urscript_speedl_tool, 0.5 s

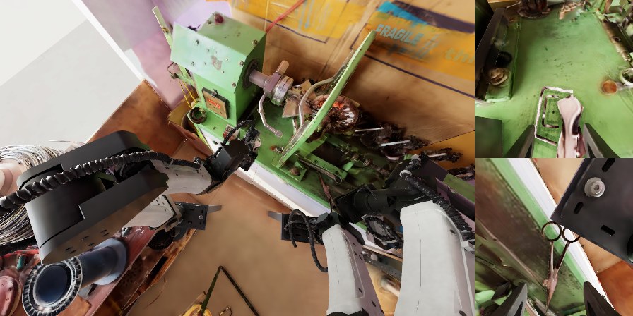R 300 511 2, 0 100 0, -91 0 -41, 57. L 23 548 206, 50 60 62, 77 1 -64, 49. Camera 666, -5 96 29, 100 5 0

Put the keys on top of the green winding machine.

speedl(in_tool([0.000, -0.001, 0.000, 0.01, 0.01, 0.00]), a=5) # right
rq_move(103) # right
speedl(in_tool([0.000, 0.000, 0.000, 0.00, 0.00, 0.00]), a=5) # left
rq_move(138) # left
